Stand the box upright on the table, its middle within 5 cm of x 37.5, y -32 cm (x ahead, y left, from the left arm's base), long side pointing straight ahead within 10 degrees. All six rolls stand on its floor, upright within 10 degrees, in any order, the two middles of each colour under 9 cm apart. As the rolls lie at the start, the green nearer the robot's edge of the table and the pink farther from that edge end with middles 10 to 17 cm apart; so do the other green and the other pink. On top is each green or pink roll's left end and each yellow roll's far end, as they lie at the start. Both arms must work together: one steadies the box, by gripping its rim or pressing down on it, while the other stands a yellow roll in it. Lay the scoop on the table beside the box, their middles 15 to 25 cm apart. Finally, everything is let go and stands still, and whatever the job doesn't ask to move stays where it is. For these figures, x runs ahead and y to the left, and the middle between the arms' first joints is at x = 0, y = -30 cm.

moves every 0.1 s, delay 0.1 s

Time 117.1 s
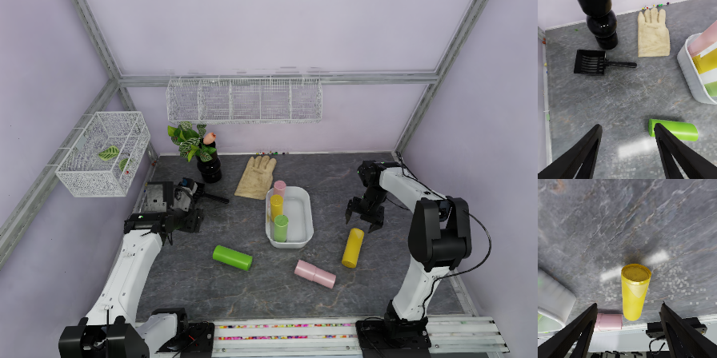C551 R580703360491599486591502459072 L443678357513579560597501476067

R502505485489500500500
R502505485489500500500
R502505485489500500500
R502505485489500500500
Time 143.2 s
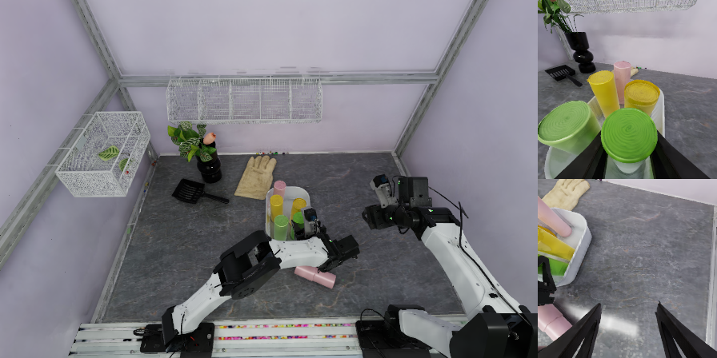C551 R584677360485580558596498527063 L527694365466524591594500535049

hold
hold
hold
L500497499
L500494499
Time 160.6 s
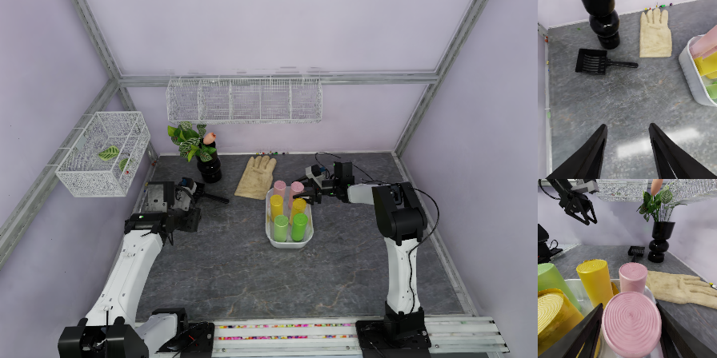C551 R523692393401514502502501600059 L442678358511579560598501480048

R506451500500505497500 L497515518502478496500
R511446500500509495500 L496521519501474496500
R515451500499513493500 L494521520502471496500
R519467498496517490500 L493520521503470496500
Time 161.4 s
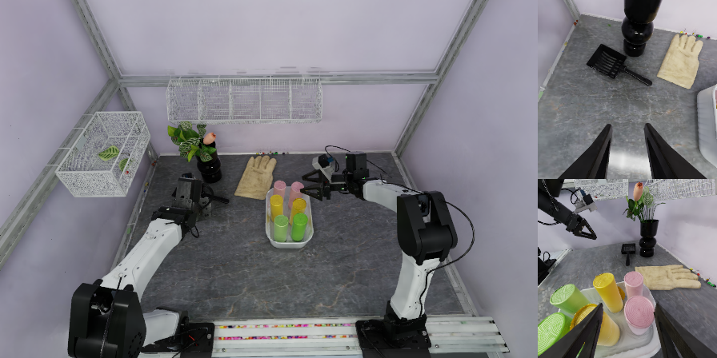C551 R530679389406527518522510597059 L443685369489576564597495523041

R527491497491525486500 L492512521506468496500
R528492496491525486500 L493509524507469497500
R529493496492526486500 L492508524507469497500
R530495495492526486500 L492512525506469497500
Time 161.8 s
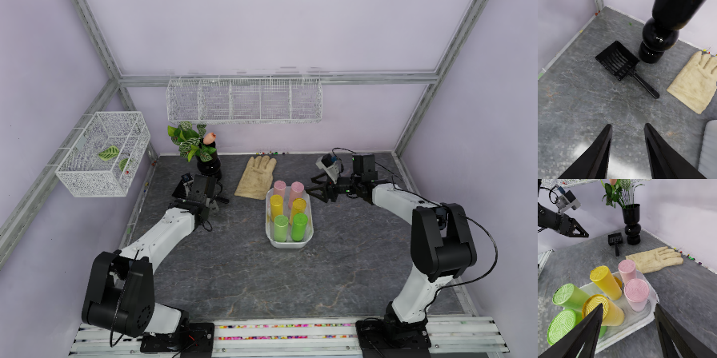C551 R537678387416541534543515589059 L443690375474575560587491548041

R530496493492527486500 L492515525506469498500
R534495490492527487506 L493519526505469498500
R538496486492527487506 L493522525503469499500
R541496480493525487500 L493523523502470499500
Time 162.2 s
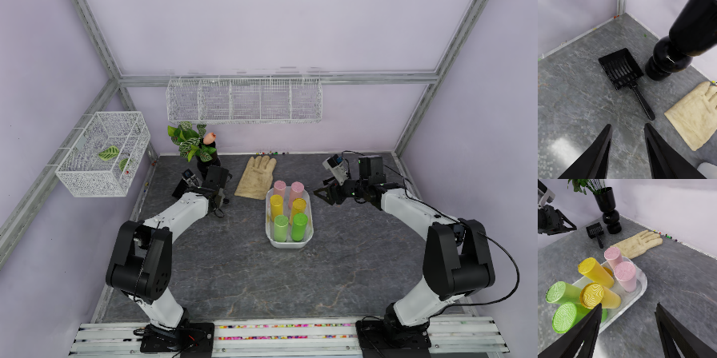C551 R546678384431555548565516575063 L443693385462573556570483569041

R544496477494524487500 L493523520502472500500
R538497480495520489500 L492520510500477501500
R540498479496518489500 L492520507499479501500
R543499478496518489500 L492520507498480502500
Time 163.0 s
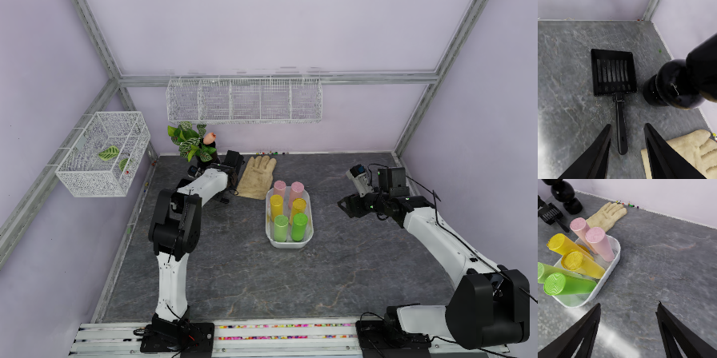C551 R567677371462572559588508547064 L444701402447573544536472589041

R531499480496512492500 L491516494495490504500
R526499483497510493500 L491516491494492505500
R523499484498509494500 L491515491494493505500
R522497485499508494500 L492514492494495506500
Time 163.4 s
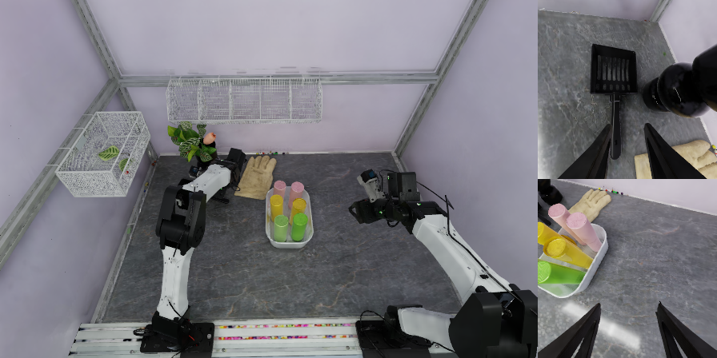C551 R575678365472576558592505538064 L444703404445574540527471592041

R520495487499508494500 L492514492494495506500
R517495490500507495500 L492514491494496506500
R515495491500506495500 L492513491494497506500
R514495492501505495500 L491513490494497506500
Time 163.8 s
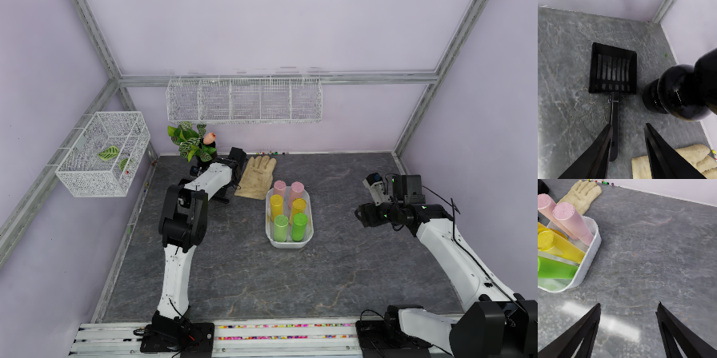C551 R579679362478579557594503533064 L444703405444574538524470592041

R514494492501505496500 L491512490494498506500
R514494492501505496500 L492512491494498506500
R513495492501505496500 L493512491494498506500
R510495494501504496500 L494511492494499505500
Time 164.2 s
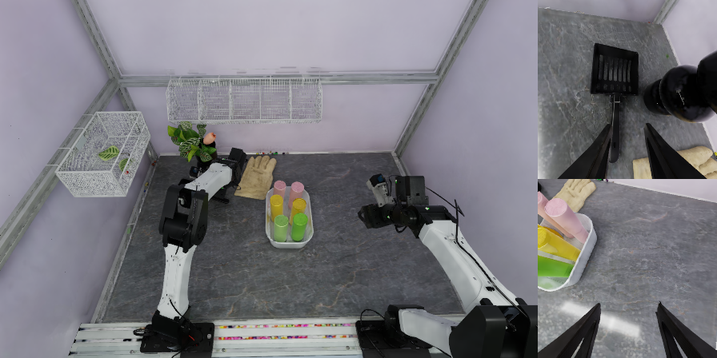C551 R581679361481580557595502530064 L443704404443573537524472593041

R508495495502503496500 L495507494496499503500
R507494497502503497500 L497501497
R507494497502502497500 L499499499
R506493498502502497500
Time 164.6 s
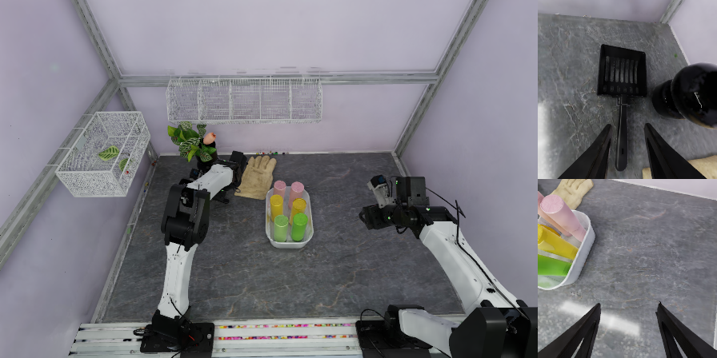C551 R582679360482581556596501529064 L442706402440573533524477594041

R506493498503502497500
R505493498503502497500
R504495499502501498500
R502499500
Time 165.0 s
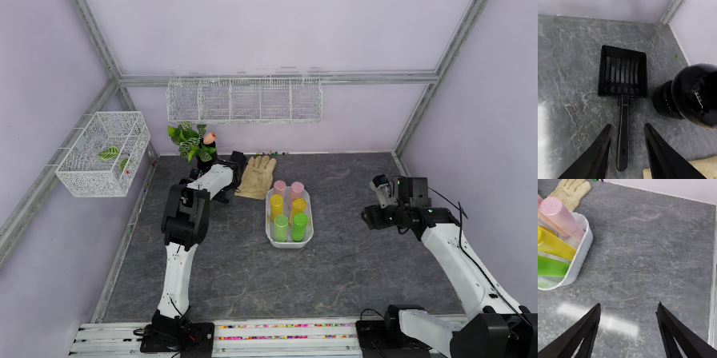C551 R583677359484579559596499528064 L441706402440573533524477594041

hold
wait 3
L500503503
L499506506502500499500
L496516508
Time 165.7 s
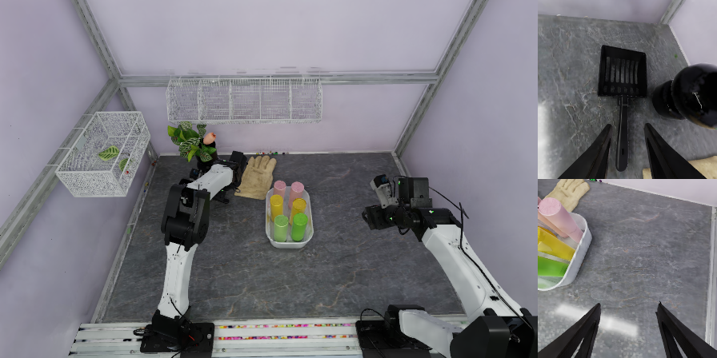C551 R584677359485579559596498527064 L442706402440573533524477594041

L495525508
L492532505
L489535501
L490528499497500500500
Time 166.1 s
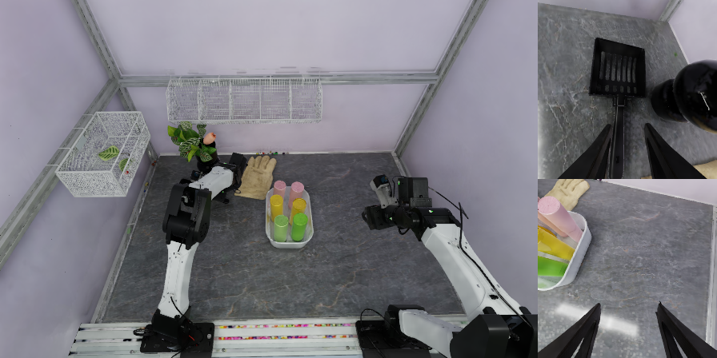C551 R584677359485580558596498527064 L441711405440572535523474594041

L493520499
L496513499
L497510498
L497510497
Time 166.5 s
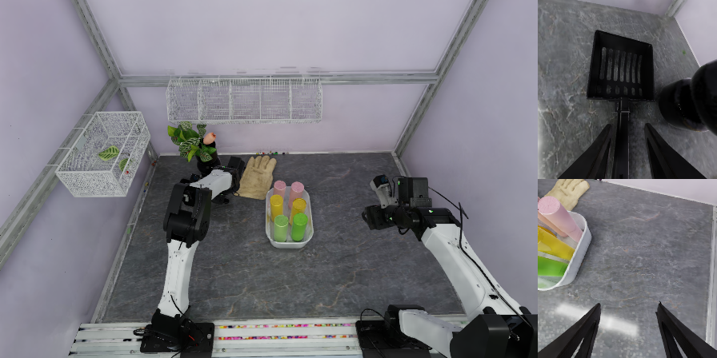C551 R584677359485580558596498527064 L439715405440572534523474594041

L497510496497501500500
L497509496497501500500
L497509496497501500500
L497508497
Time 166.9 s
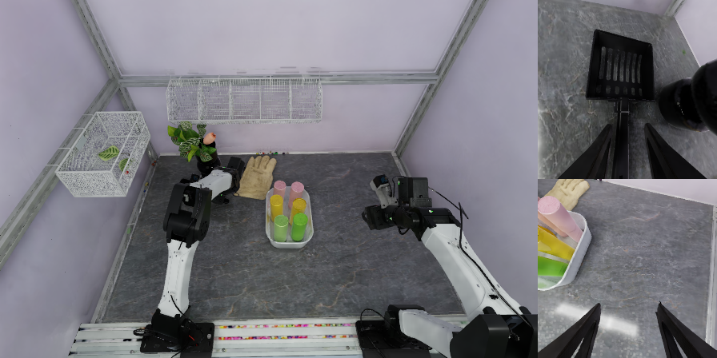C551 R584677359485580558596498527064 L439716405440572534523475594041

L499506498
L500504499499500500460
L501503499499500500460
L502502500499500500482
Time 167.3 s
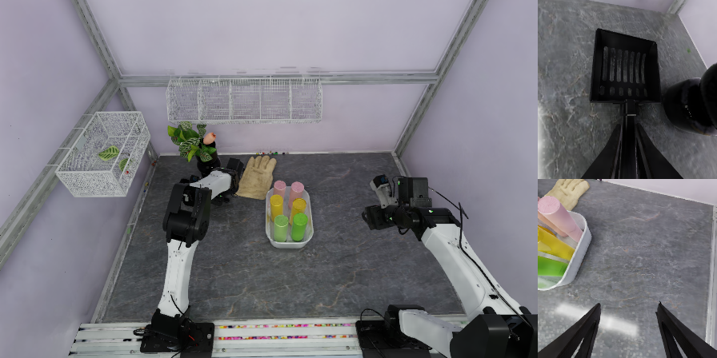C551 R584677359485580558596498527064 L438717404439572533523476594017

L501502500499500500483
L501502500500500499483
L501502500500500499484
L501497500
L501492499
L501482499
L501472499
L501467499
L501464501
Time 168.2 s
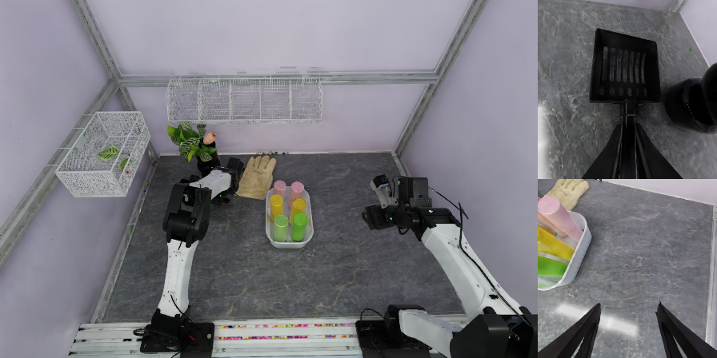C551 R584677359485580558596498527064 L438716403440573531523479595017

L500467502
L500470503504500500490
L500472503505500500490
L500472504505500500490
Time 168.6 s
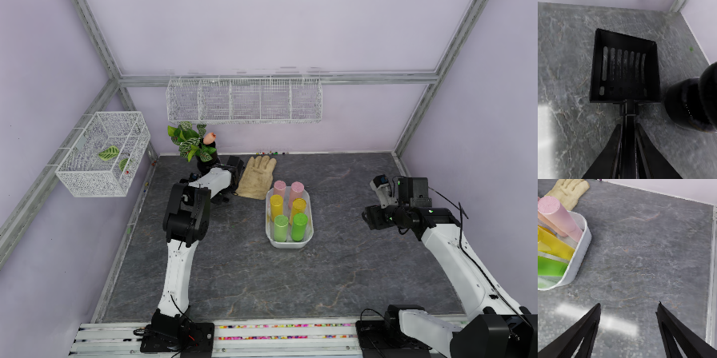C551 R584677359485580558596498527064 L438715403440574529524482595017

L500472505506500500490
L500472505506500500490
L501473506506500500490
L500478505505500500490
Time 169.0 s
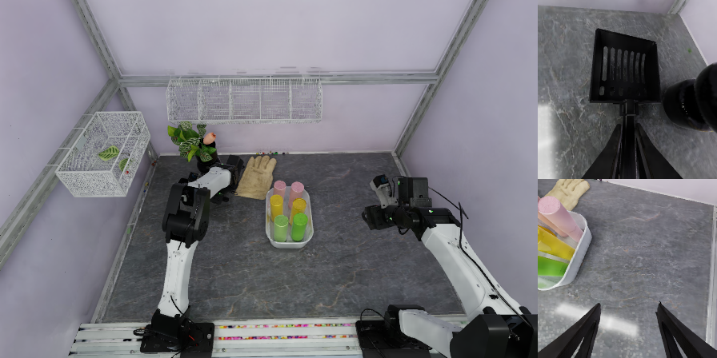C551 R584677359485580558596498527064 L438712403440574530523480595017

L500487503
L499498500
L499504499
L499504499
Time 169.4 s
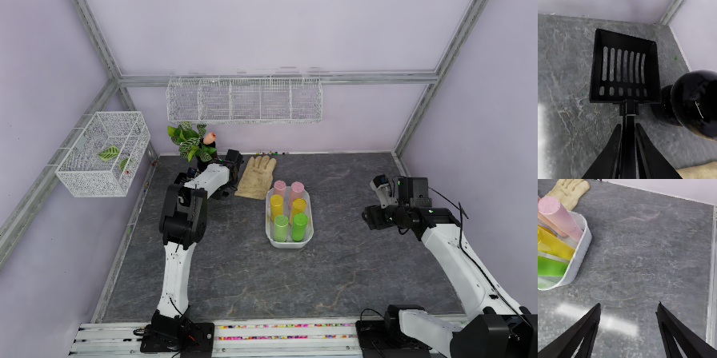C551 R584677359485580558596498527064 L439707404441573533523476594017

L499504500
L499504500
L499504500
L499504500
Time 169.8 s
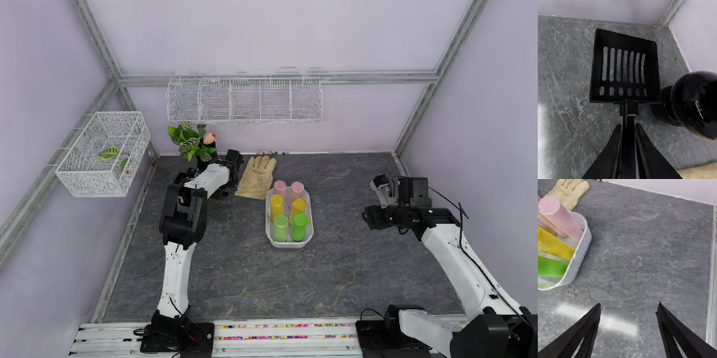C551 R584677359485580558596498527064 L439707404440573533523476594017

L500504500
L500504500
L500505499
L501504496499502500490
L502504493499504500490
L505504485499509500490
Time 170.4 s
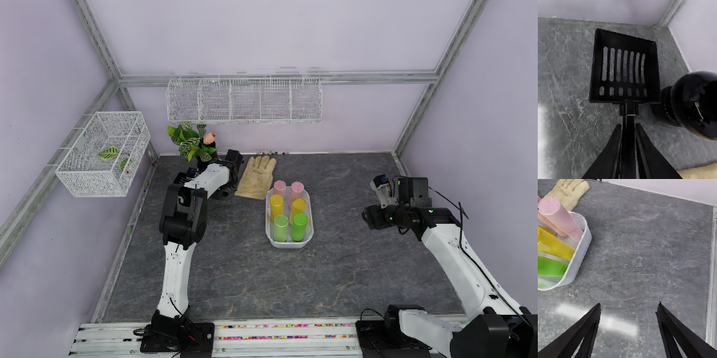C551 R584677359485580558596498527064 L438707404440573533524477594017

L508498479501513500490
L513486474504519499490
L520478476508524497490
L524479476509527496490
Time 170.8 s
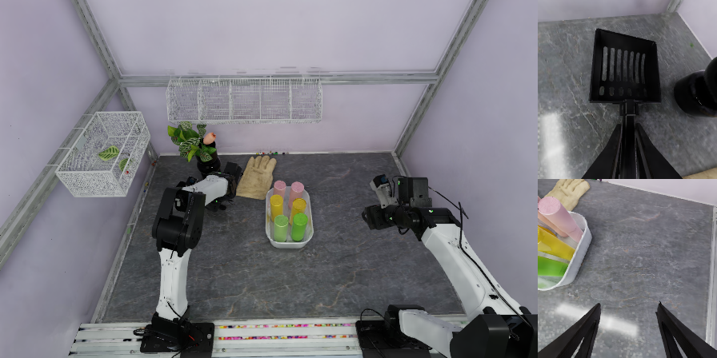C551 R584677359485580558596498527064 L438711393441573535536486592017

L526483477508528495490
L527487476507529495490
L528489475506530495490
L533490476506531495490
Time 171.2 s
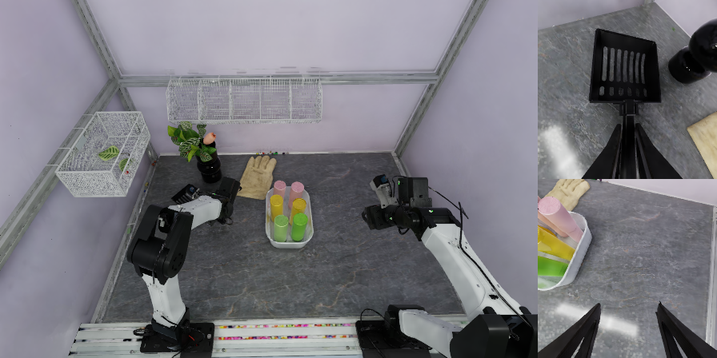C551 R584677359485580558596498527064 L443708380452573550559484579017

L537491478506531495490
L544495481506531495490
L547498482506530495490
L540498489505523495490
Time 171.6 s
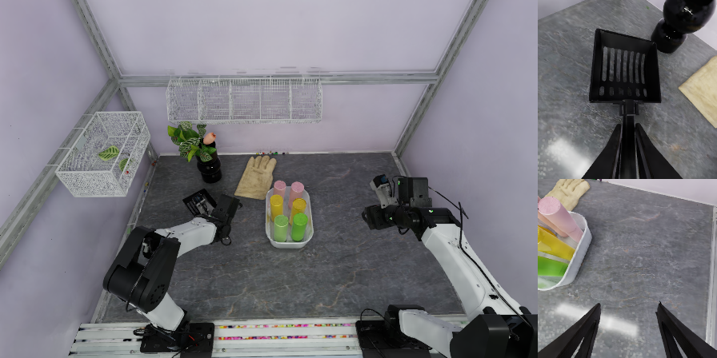C551 R584677359485580558596498527064 L451708370469573561579484559017

L540499490505521494490
L540500491505520494490
L537500490505518494490
L534501493505516493490
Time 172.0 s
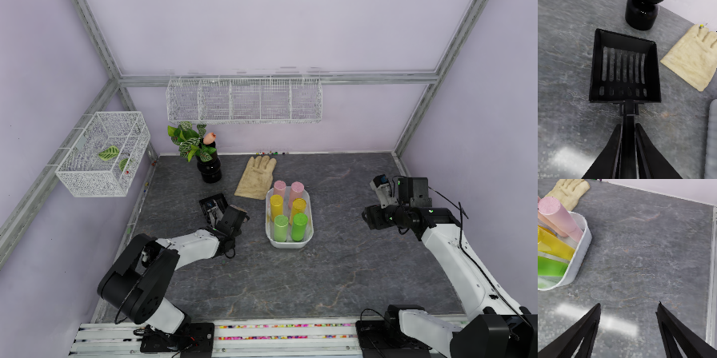C551 R584677359485580558596498527064 L462711365482573566589484542017

L530501496506514493490
L528500498506512492490
L524503499506510493490
L519504501505507493490
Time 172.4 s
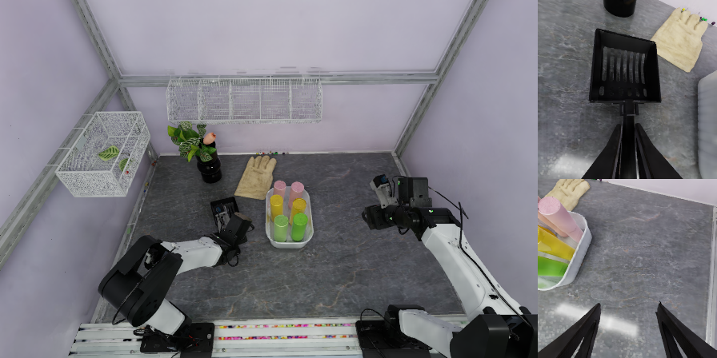C551 R584677359485580558596498527064 L468713363490571569594483531017

L515507501504506493490
L512506501503505494490
L511505500502504494490
L510505500501503495490
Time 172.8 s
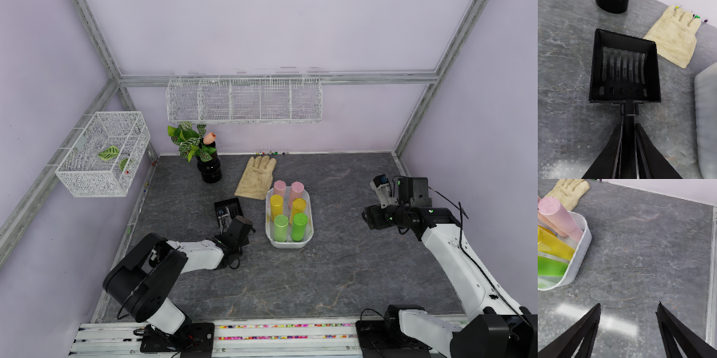C551 R584677359485580558596498527064 L470715363493570571594481528017

L509506499501503495490
L508507497500503495490
L507505497500503495490
L507506496500503496490
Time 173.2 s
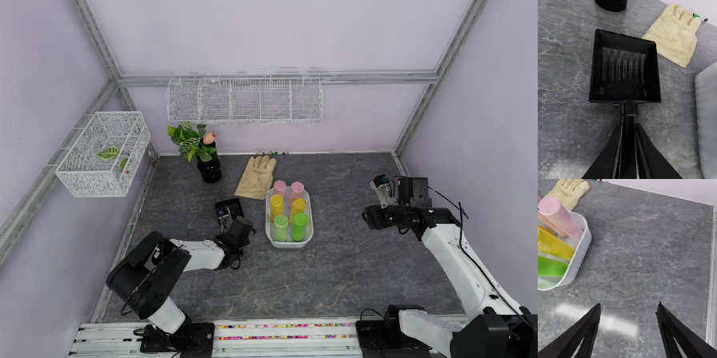C551 R584677359485580558596498527064 L471716363493570571594481527017

L506506496500503496490
L506506496499503496490
L506506496499503496490
L506506495499503496490
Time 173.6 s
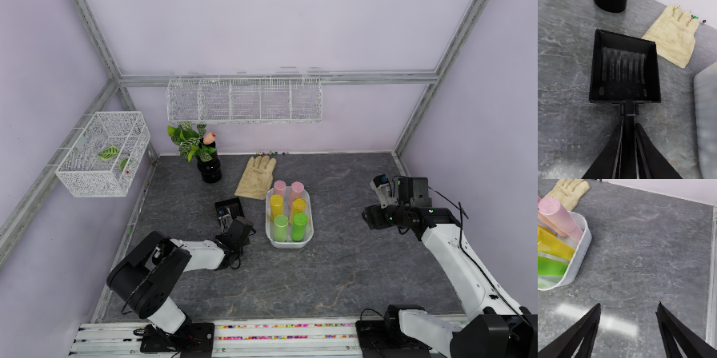C551 R584677359485580558596498527064 L471716363494569572594480527017

L506506495499503496490
L505506495499503497490
L504505495498502498490
L503505496498502499490
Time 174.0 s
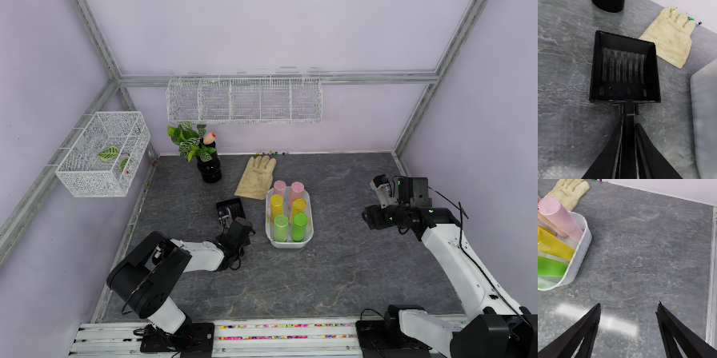C551 R584677359485580558596498527064 L472716363496569573594478526017

L501505496
L499504497
L499503497
L499503497
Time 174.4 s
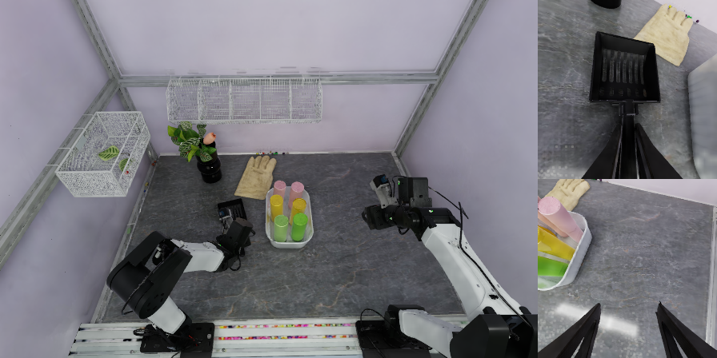C551 R584677359485580558596498527064 L473716363498569573594476525017

L498503498
L498503498
L498503498
L498502498
L498502498
L498502498
L498502498
L498502498
L498502499
L498501499
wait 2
L499501500499500500523
L499501500499500500523
L499500500500500500519
L503492507503499498500
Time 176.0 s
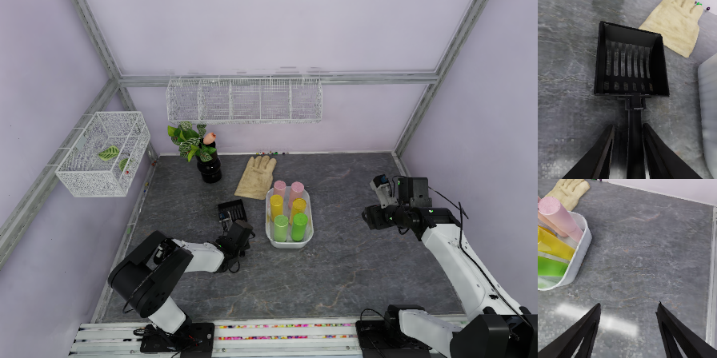C551 R584677359485580558596498527064 L472719361497572569595480525037

L503492506503499498500
L503492506503499498500
L503489505503499498500
L503486504503499498500
L500474504503500498500
L498463504503499498500
L501444507504499497531
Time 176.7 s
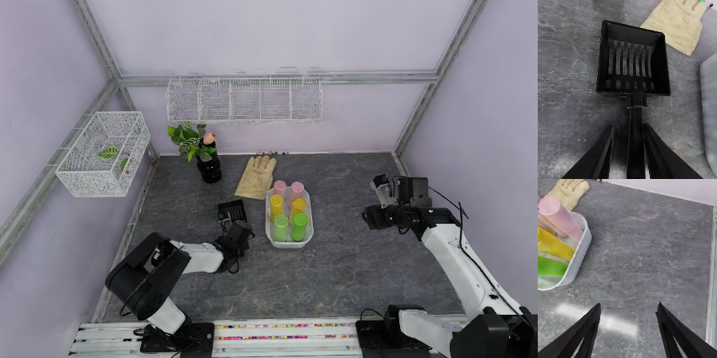C551 R584677359485580558596498527064 L471718359497573568595481525037

L502433509505500497531
L503435508504500498516
L501443504
L501460501
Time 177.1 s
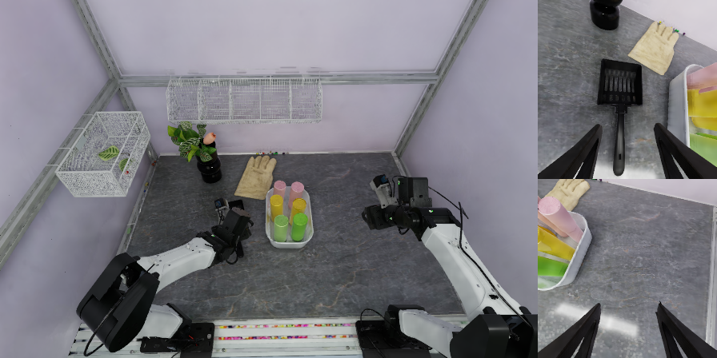C551 R584677359485580558596498527064 L472699362499570572594476524067

L501469500
L501479500
L501483502
L502483504504499498500
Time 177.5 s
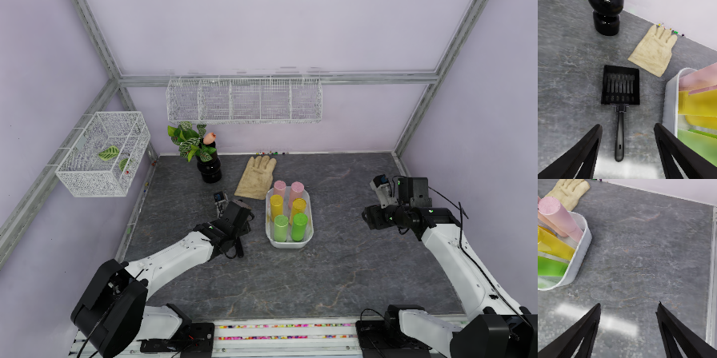C551 R584677359485580558596498527064 L472694361497573569595480525067

L503482506505499497500
L504480508506499497500
L505479509506499496500
L504481508506499496500
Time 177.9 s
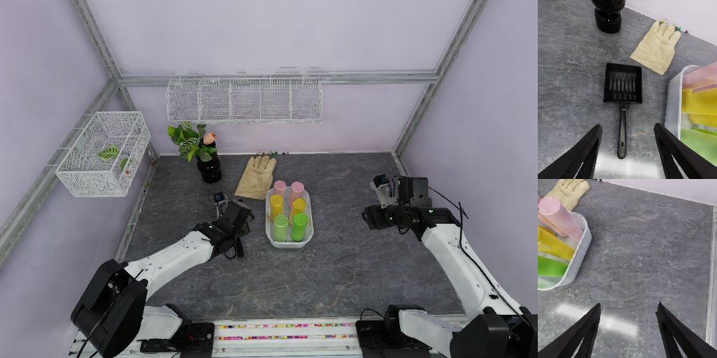C551 R584677359485580558596498527064 L471694361496573568595481525067

L502488505504499498500
L501495503
L500498502
L500499502
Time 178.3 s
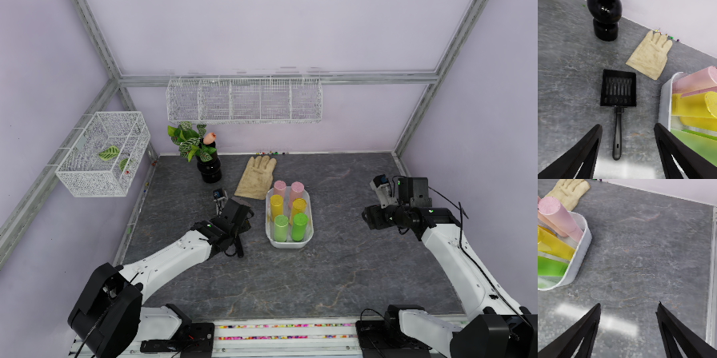C551 R584677359485580558596498527064 L472690362498571570594478525067

hold
hold
hold
hold
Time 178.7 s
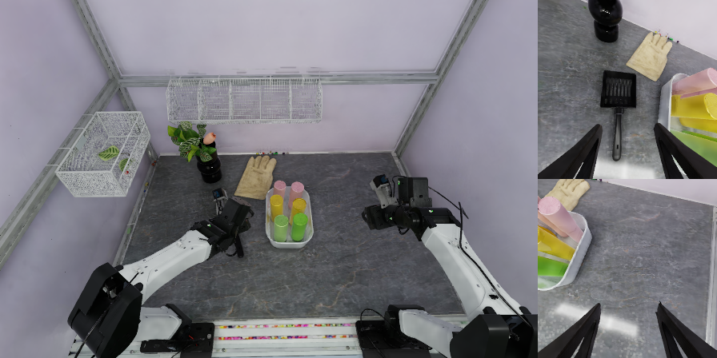C551 R584677359485580558596498527064 L472690362497570571594478525067

hold
hold
hold
hold
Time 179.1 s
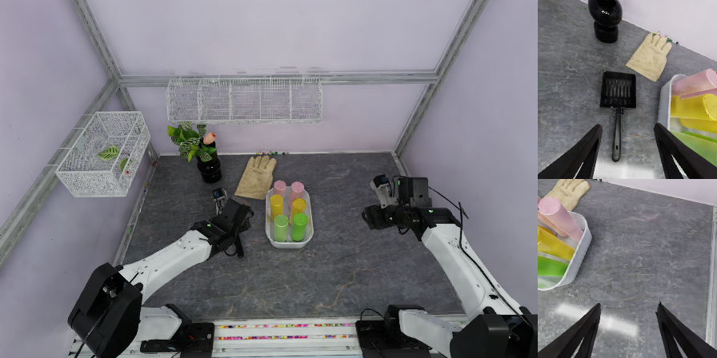C551 R584677359485580558596498527064 L472689362498570571594478525067

hold
hold
hold
hold
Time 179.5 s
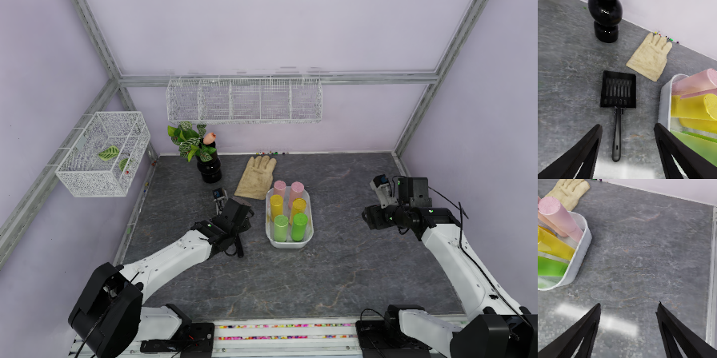C551 R584677359485580558596498527064 L472690362497570571594478525067

done
